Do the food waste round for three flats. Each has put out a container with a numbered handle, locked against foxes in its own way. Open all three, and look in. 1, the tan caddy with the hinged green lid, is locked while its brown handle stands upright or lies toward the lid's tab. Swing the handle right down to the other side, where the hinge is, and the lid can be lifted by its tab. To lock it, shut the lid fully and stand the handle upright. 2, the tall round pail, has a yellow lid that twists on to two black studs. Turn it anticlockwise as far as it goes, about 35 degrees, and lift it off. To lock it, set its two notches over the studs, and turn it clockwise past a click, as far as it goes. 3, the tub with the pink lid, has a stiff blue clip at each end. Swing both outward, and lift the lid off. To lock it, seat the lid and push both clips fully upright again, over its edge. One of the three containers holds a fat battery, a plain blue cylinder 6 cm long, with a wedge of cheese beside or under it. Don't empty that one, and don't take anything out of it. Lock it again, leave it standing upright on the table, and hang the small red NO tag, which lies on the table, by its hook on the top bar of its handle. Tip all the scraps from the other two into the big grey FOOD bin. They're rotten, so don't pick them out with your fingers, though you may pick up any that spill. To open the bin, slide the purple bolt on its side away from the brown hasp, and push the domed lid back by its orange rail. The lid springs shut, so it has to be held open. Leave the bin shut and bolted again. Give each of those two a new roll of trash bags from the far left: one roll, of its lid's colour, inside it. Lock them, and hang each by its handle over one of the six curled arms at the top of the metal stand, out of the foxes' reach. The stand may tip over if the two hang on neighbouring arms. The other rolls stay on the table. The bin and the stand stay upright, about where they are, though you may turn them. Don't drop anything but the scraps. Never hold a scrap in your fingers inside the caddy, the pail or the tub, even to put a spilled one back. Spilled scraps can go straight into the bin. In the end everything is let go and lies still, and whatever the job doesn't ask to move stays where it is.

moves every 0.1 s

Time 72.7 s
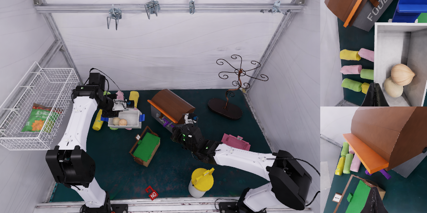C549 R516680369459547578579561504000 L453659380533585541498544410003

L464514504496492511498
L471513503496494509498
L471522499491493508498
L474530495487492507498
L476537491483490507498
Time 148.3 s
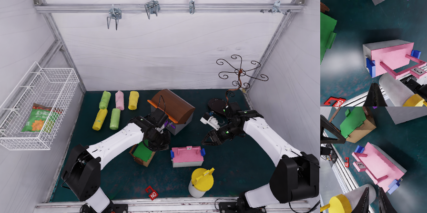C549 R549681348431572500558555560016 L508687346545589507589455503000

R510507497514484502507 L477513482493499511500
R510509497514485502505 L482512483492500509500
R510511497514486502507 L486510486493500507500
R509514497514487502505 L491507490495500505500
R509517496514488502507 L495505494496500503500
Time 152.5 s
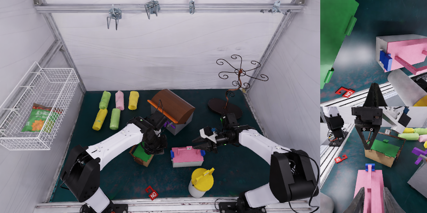C549 R537683348406535499497497600029 L503690341537593502593463505000

R478510506
R483512501500500500494
R486512497500499500500
R492508498
R495505500
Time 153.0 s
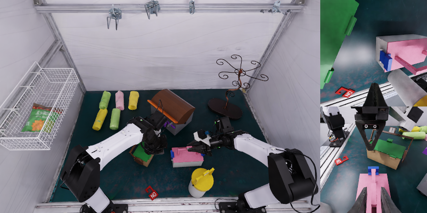C549 R532687346406535497496499600022 L503690341537593502593463505000

R497502503
R497502502
R497502501
R498502501
R498502501500499500478
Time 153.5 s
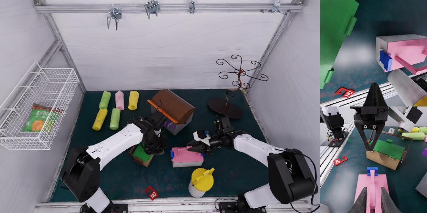C549 R531686346406535497496498600022 L503690341537593502593463505000

R499502501500500500478
R499502501500500500492
R499502501500500499492
R500502500500500499492
R501494498497500499492
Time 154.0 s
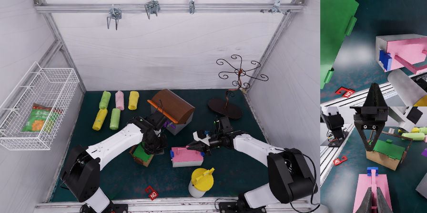C549 R531687346406535497496498600008 L503690341537593502593463505000

R502485495495500498492
R502479497495501497492
R503473499496502497492
R507471504496507496493
R512468508496512494493
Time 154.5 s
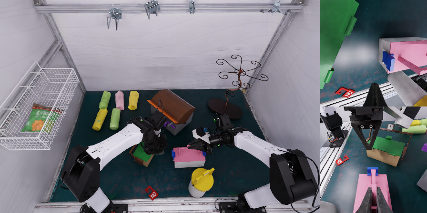C549 R532685346408540497499505600008 L503690341537593502593463505000

R516461515497517493493
R519455521498520492493
R521447529500522493493
R522443533502524494493
R523440535503525496493
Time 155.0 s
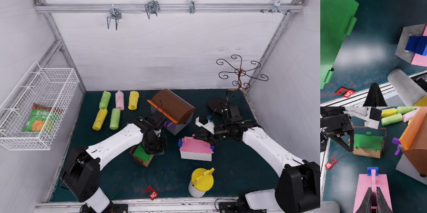C549 R540675356418554518527509596008 L503690341537593502593463505000

R524439535505525497493
R524435538507526498493
R524431540510526499493
R524429542511526501493
R526429543512526502493
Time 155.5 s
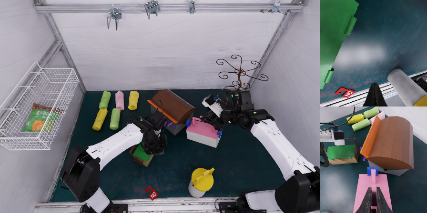C549 R549658371432558544556502583008 L503690341537593502593463505000

R526431547512526504493
R526433549513526504493
R526432553514526506493
R526428555517526507493
R519438541517519507493
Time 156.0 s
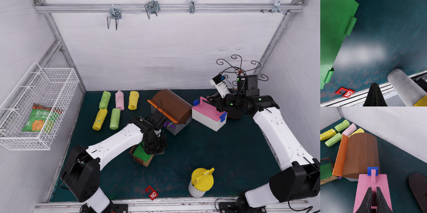C549 R557644389448556565578500563008 L503690341537593502593463505000

R516440538518516507493
R514440536519514507493
R513438539520513507493
R512438539521511507493
R511440535521509506493
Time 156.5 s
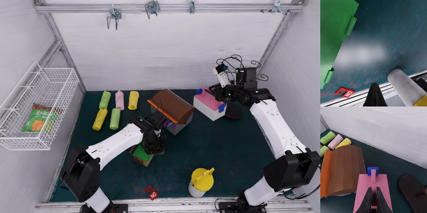C549 R561640401457552573587502550008 L503690341537593502593463505000

R509441531521507506493
R508442526521506505493
R507443520521505505493
R506445517520504504493
R505447515519503504493
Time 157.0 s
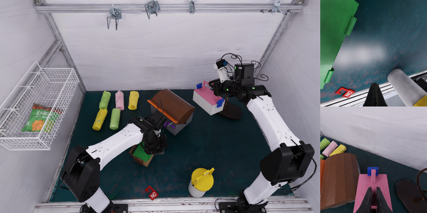C549 R562640409459549577589503545008 L503690341537593502593463505000

R504448515518502503493
R504450515518502503493
R504450514518502502493
R504450512518502502493
R504448510518501502493
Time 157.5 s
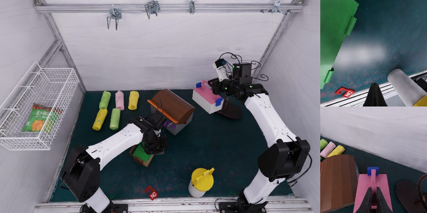C549 R562641412460550577590503544008 L503690341537593502593463505000

R504447508519501502493
R504445506519501502493
R504446506519501502493
R504446505518501502493
R504446505518501502493
R504449505518501502493
